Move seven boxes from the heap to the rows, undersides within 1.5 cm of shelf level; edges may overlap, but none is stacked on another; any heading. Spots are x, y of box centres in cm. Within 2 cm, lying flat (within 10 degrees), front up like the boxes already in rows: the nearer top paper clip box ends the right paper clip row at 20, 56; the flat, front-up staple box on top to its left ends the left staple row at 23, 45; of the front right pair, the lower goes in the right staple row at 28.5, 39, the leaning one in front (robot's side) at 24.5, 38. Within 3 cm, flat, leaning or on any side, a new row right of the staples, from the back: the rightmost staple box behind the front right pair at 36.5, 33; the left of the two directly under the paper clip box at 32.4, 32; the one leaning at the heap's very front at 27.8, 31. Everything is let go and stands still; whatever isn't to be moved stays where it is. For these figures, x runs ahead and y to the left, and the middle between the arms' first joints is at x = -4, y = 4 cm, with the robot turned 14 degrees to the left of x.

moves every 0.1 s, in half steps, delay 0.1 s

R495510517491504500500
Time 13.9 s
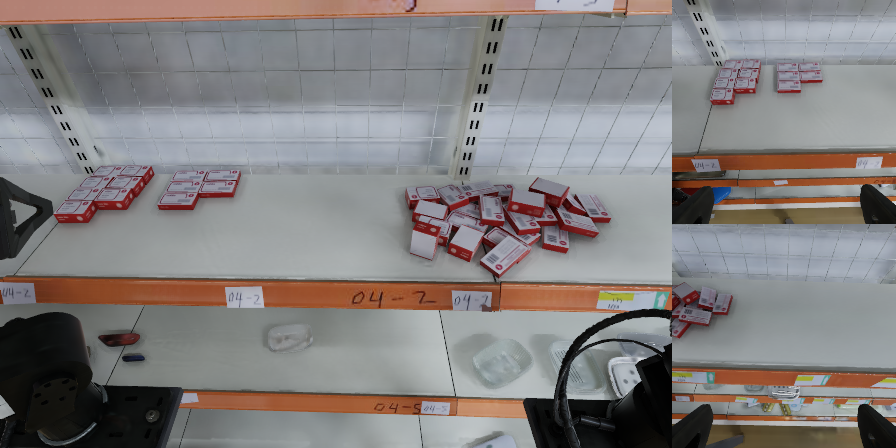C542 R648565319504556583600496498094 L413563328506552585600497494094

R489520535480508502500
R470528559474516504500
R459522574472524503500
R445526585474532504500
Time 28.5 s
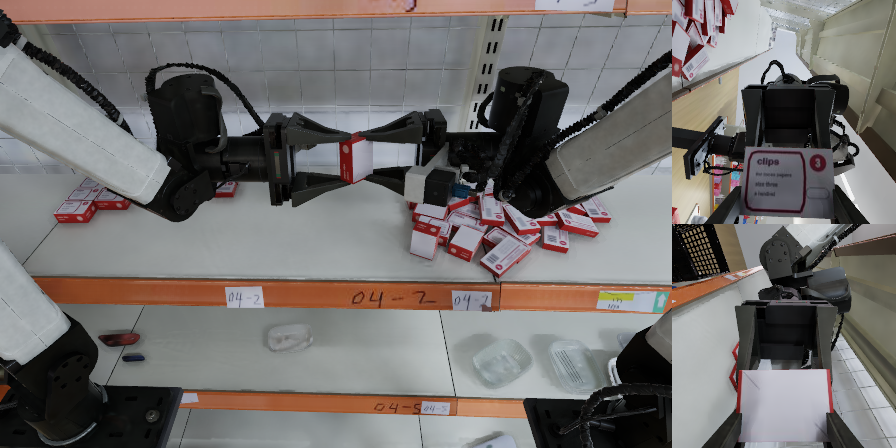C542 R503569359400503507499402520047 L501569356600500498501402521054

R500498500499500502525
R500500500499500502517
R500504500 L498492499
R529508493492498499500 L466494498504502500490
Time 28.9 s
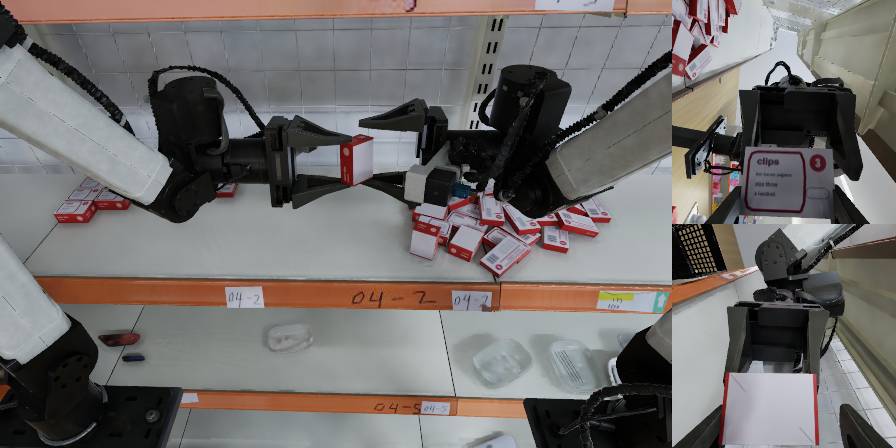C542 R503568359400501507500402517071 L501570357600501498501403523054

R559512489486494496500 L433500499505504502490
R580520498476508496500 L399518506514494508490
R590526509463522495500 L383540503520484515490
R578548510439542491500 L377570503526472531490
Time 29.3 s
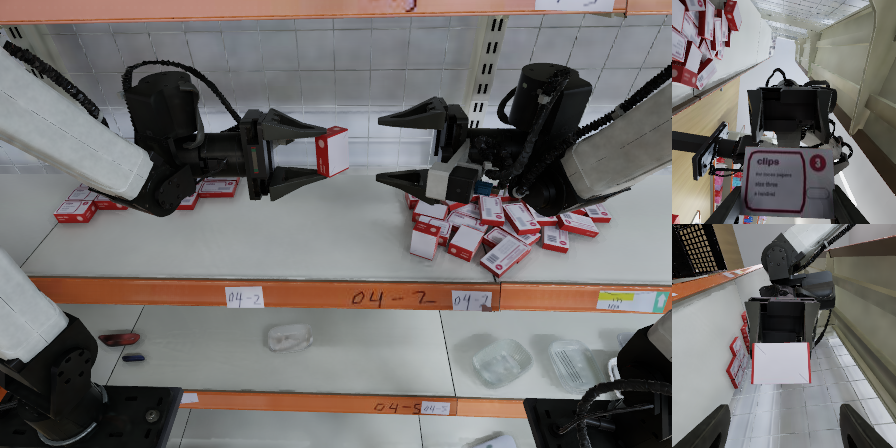C542 R511568360400501508500402519071 L491569361600502504501402519054

R573570519416560487500 L375592511531462544490
R578592517402576485500 L374596508531462553490
R590610518396588483500 L377600503528464560490
R603620510397592481500 L378600495523468567490
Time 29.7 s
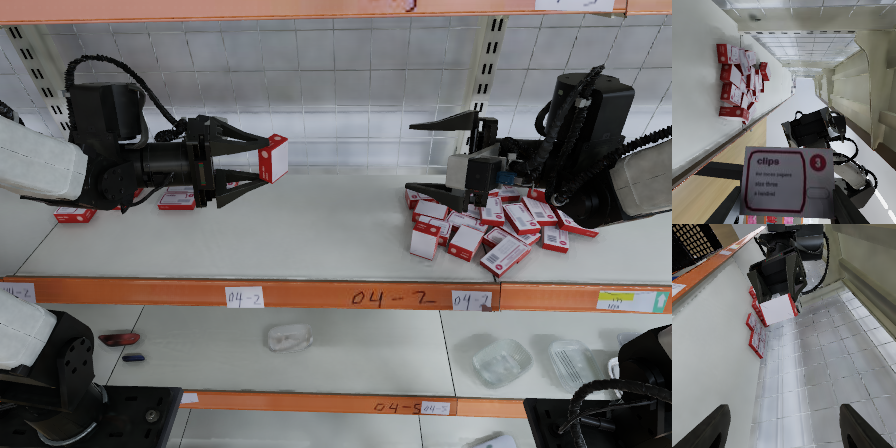C542 R521572361405510530505411545071 L471576367595516527516401502054

R607626499398594479500 L380592491522472571490
R610620489401592481500 L379578493523478573490
R613620482405592483500 L377562497523484578490
R616618470408590482506 L374552498520490579490
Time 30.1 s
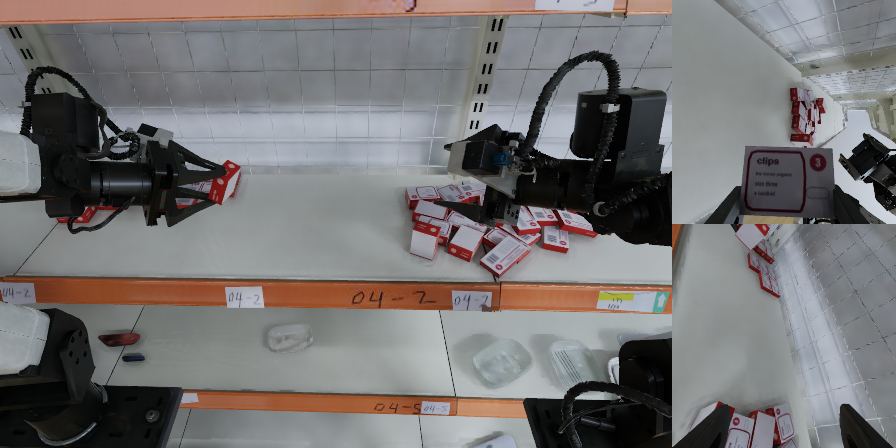C542 R533580362424532557524432569071 L451588370578540548547412497054

R620614461412592481506 L374548498516492579490
R621596452419590480506 L372542499513496580490
R622574451426590479500 L371540500510496581490
R616554450434588480500 L364532506510496581490
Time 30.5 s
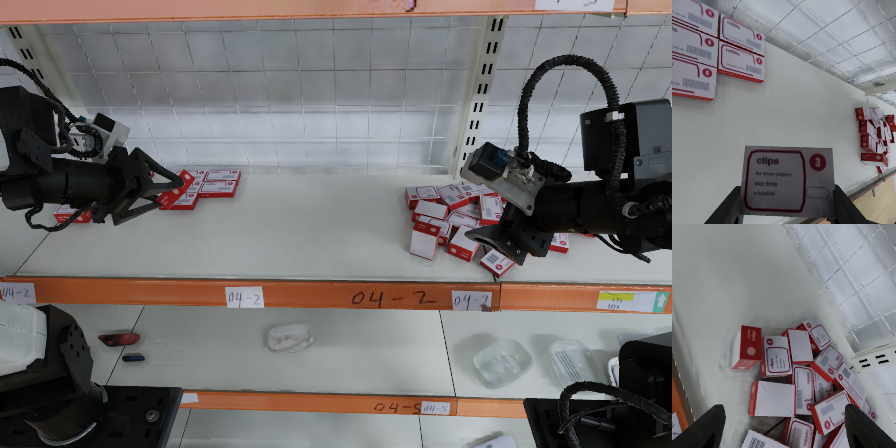C542 R547593358453560565549457576078 L430593373553559561577436495054

R613546447438586482500 L359528513510496583490
R596536455450574485500 L358524515508496582490
R581524465460564487500 L358520515506496581490
R553522493479544493500 L368516519508496578490
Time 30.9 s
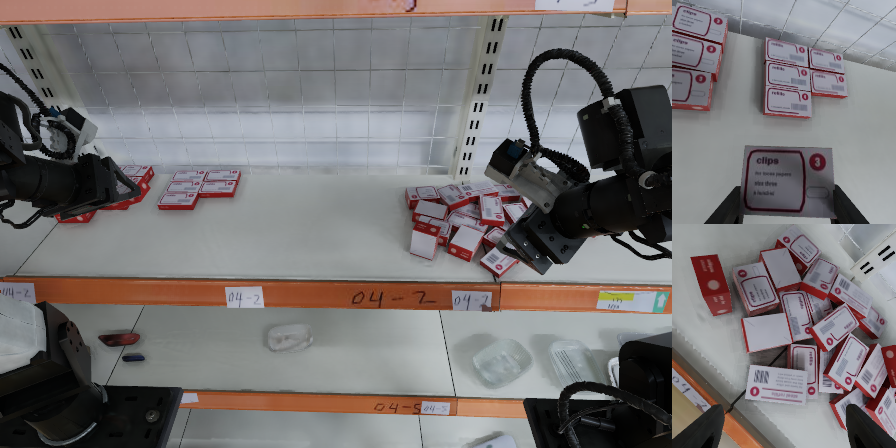C542 R560597354480578559572471563079 L409597376525571566595470497054

R530522515495528498500 L373512521507496573490
R514532519500514500500 L409516532508498556490
R502540520502504501500 L440522537509500539490
R505536504498502499500 L480530526504502517490
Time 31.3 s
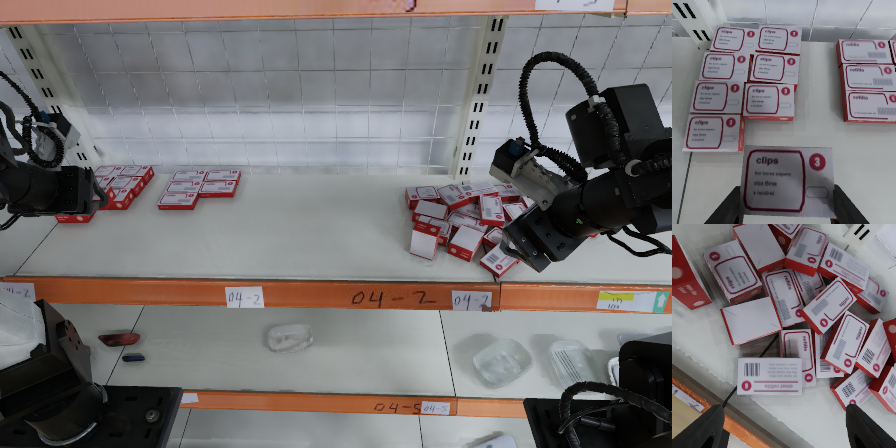C542 R562600355486581556578474557079 L393601380501574568600498500054

R509526489495502498500 L510536513498504499490
R509510489 L517528501498504495490
R509510489 L519522495498504495490
R509510489 L514514493
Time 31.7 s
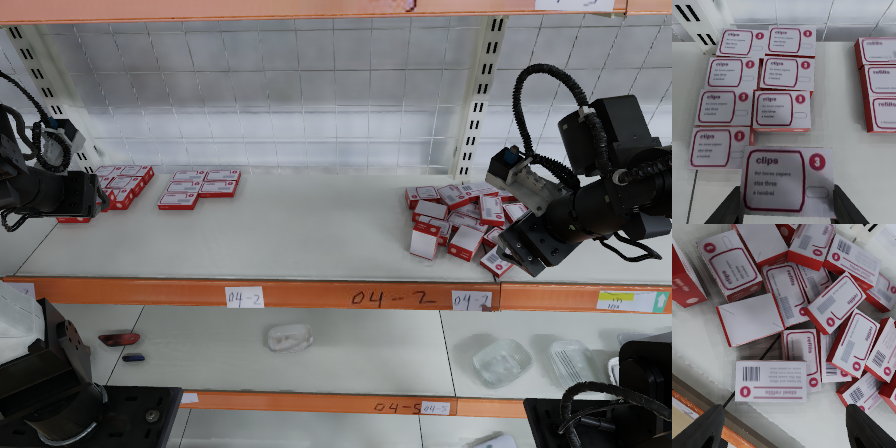C542 R562603356486582555578475557079 L391604383499573568600502500054

R511510490 L515514491
R511510490 L516514489498504495490
R509510489 L516516489498504495490
R509510489 L515512491498504495490
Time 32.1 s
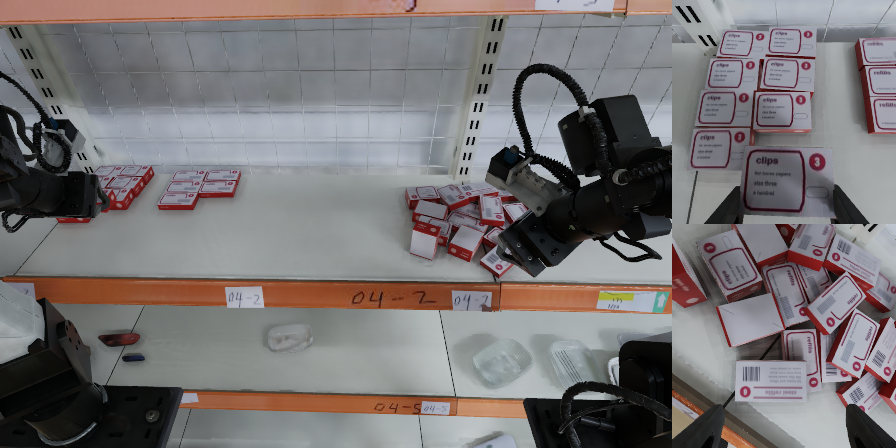C542 R562603355486582555578475557079 L391605383499573568600502500054

R508508491 L512506497
R505506493 L509500500
R502506495 L508500501
R502506495 L506500501
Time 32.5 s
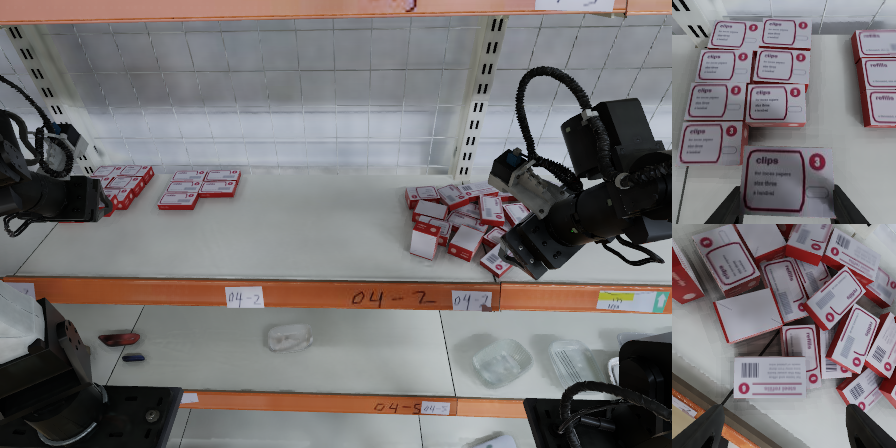C542 R563603355487582555579475556079 L392606382501574567600500499054

R502504495
R502502496
R502502496
hold
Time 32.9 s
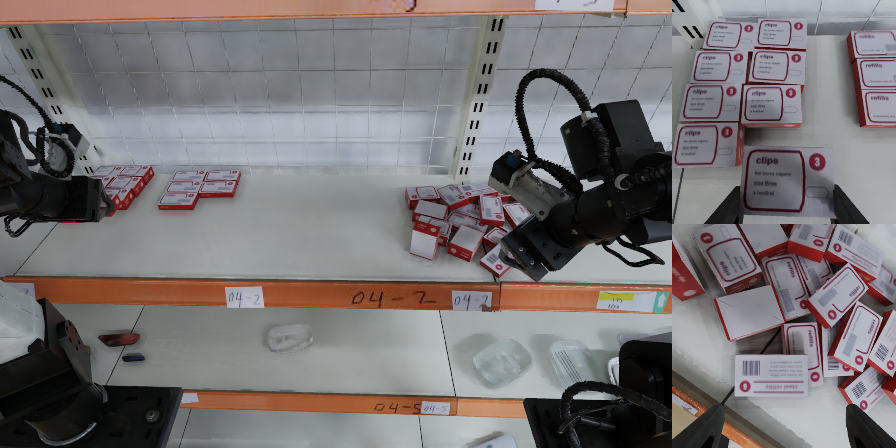C542 R563604354487583555579475557079 L393606382502574568600500498054

hold
hold
hold
R490504513506500501500 L497508507497494501490
R479508528514500504500 L498514514497490501490
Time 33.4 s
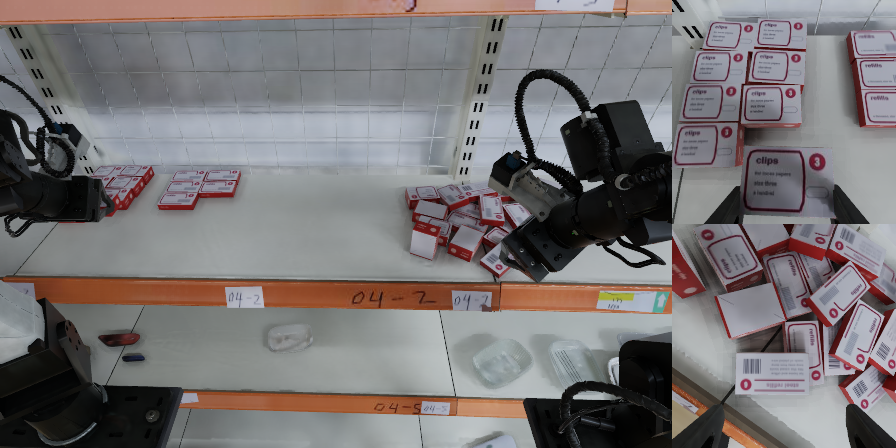C542 R563604354487583554578475557079 L393606382502574568600500498054

R476522535514500504500 L495524522497488501490
R474530543515500505500 L487530525498488504490
R483528543514502504500 L480528520498488505490
R489522539512504503500 L479524517499492506490
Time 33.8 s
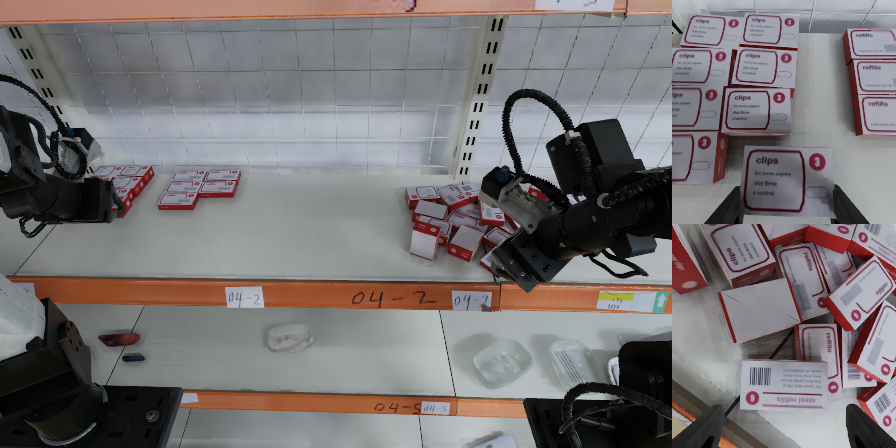C542 R561611355486584553577475559079 L395610385503575567600497498054

R491514531509504504500 L482518512499492506490
R495514522505504502500 L484518506498494505490
R495508515505504502500 L486512503498494505490
R498506510 L485508500498494505490
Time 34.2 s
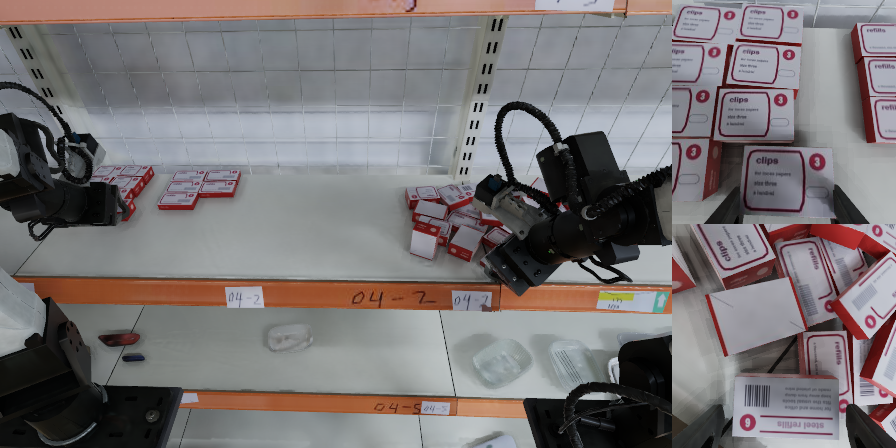C542 R560614357486583554577475559079 L395613386503575566600497499054

R499504508 L485504500498494505490
R499504506 L486506498498494505490
R499504506 L486506498498494505490
R499504506 L486506498498494505490
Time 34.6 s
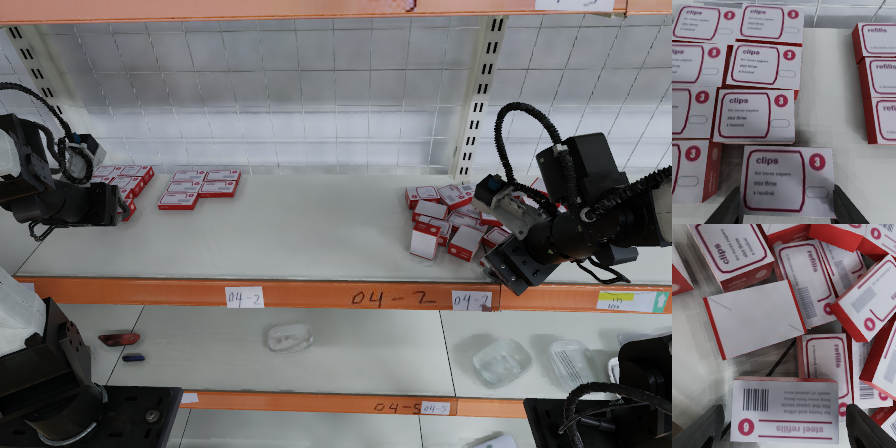C542 R560614357485582555577475559079 L395613387503574567600497499054

R498504505 L487506499496494505490
R498504504 L490504498497494503490
L494502499
hold
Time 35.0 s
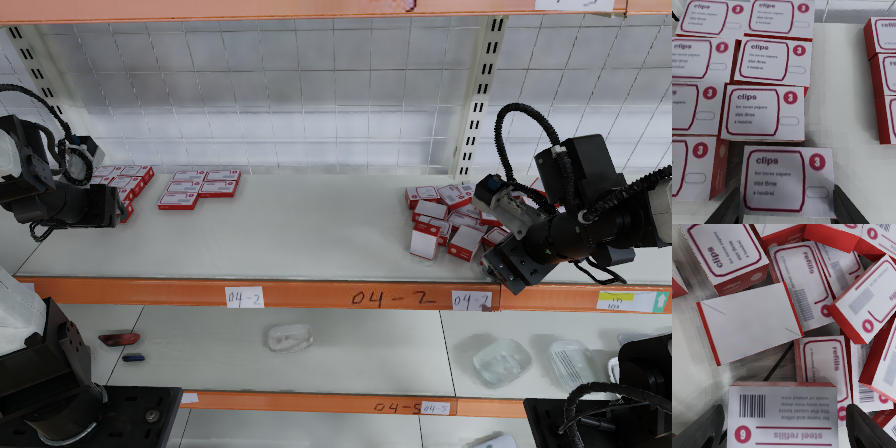C542 R560615358486582555578475557079 L393614386500575566600499501054

hold
hold
hold
hold
R499502497498500499472 L502498501500502500516
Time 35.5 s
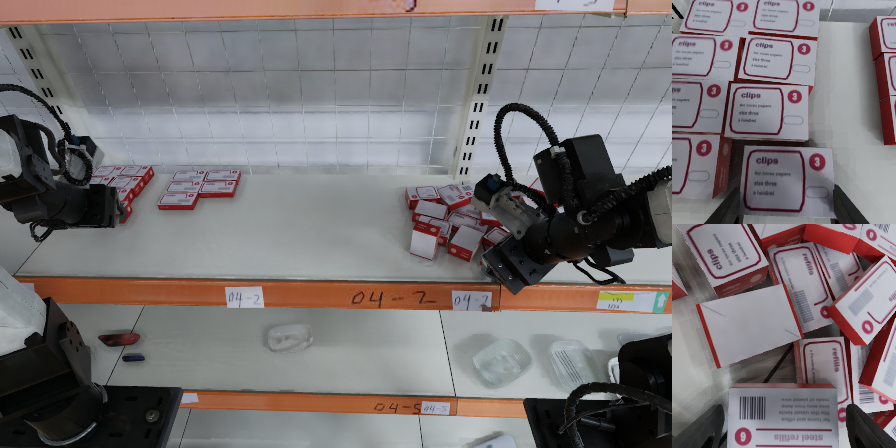C542 R560615358486582556578475557079 L393614386499576565600499502054

R497502497498500499472 L500498500500502500516
R498500499500500500485 L500498500500502500512
R498498499500500500488
R498498499499500502488
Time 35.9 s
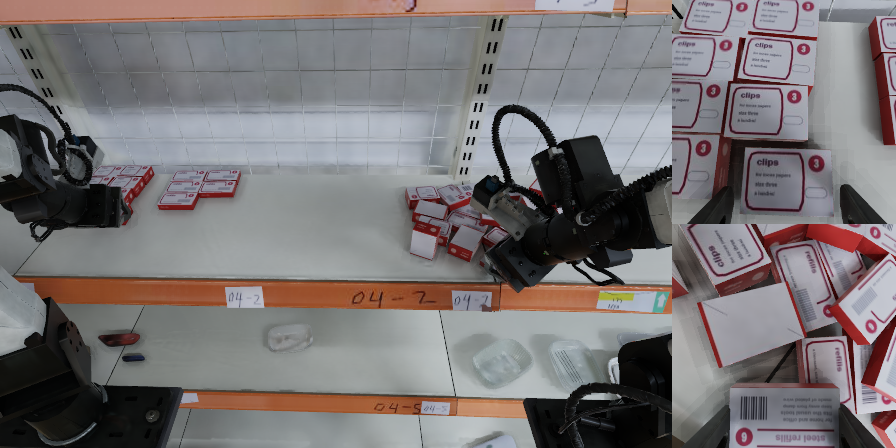C542 R560615358486582555578474557064 L393614386499576565600499502068

R498498499499500502488
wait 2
R502492490495500498490 L503490493496502498500
R504484480490500498490 L505480483493502495500
R507474475488502497490 L509464475493504495500
R509462475489504495490 L513450471496508494500
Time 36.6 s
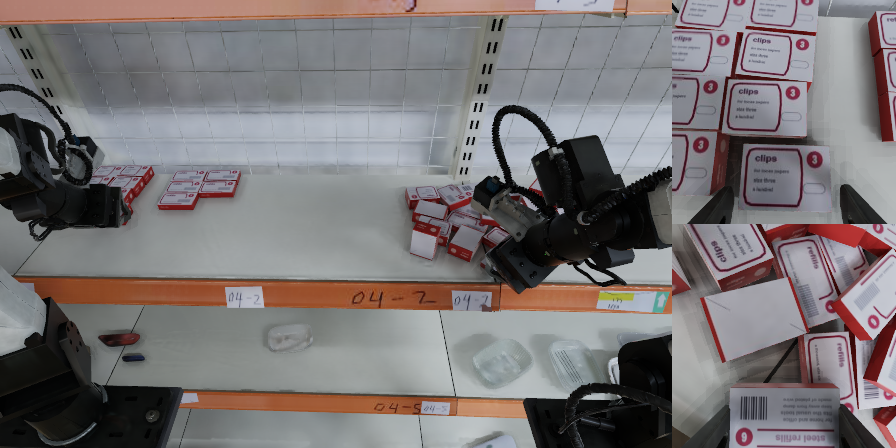C542 R560615357487583554578475557064 L393614385500577563600498502068

R504440482493510497490 L522438444500518489500
R500422491496516498490 L531438415502528486500
R466404507504526502490 L544434373508538482500
R439398519508536501490 L564434343513546480500
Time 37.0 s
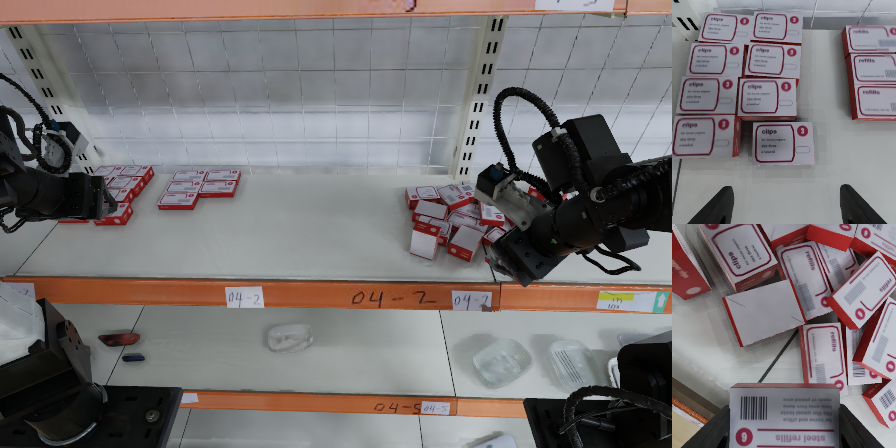C542 R559607354489585552580477556064 L393603378505575566600497496068

R400412528514542502490 L576440330517546481500
R386430537520548500490 L585442334521544481500
R380462535523550497490 L581452361522536485500
R379474537528550495490 L574456386520528489500
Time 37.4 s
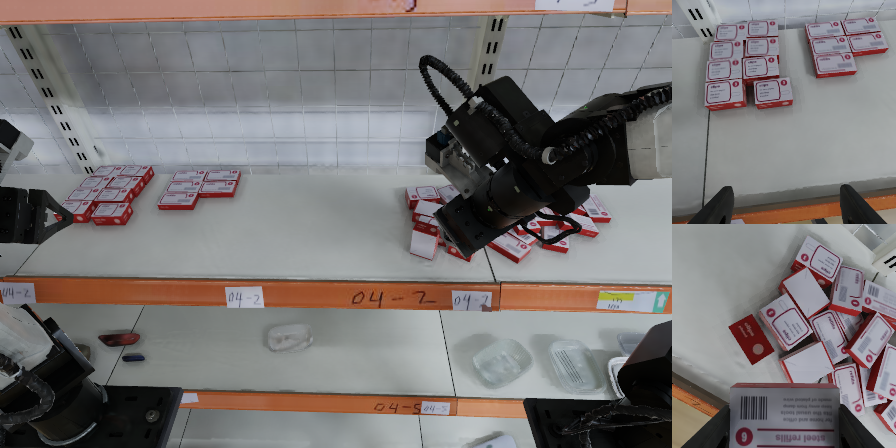C542 R538597356493583555584475548064 L394590355512568572599498485068

R381482538534548497490 L558462427516520494500
R381484538535546500490 L541466457512514499500
R383488538535542500490 L531480485508510497500
R383494538533538499490 L520488500504504495500
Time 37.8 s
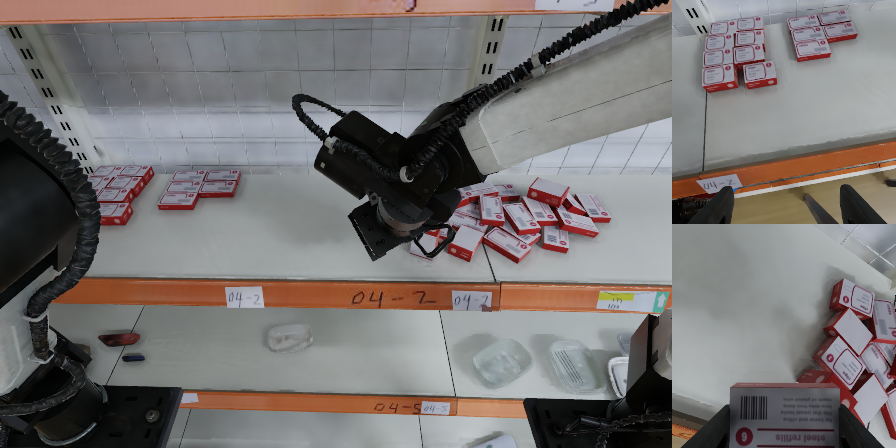C542 R513599359505577563589468532064 L396587342515566574598501480068

R383502538527534499490 L517490505503502493500
R385508539522530499490 L515490505503500493500
R386516546507526503490 L514490504503500493500
R387526549494522508490 L514490502505500493500
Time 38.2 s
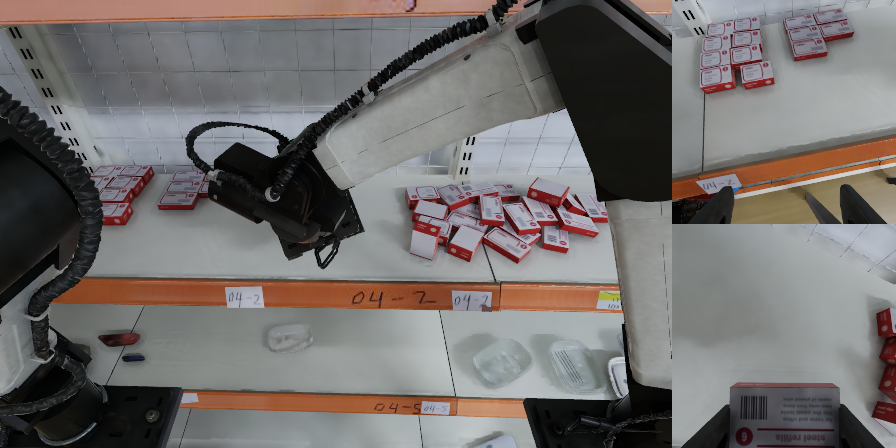C542 R488603365510571569594470517064 L396587342516566574598501478068

R389526560483516519490 L513490501505500493500
R391530566474510526490 L513490501503500493500
R405524577476502531490 L513490501503500493500
R420518589480498535490 L513492501503500493500
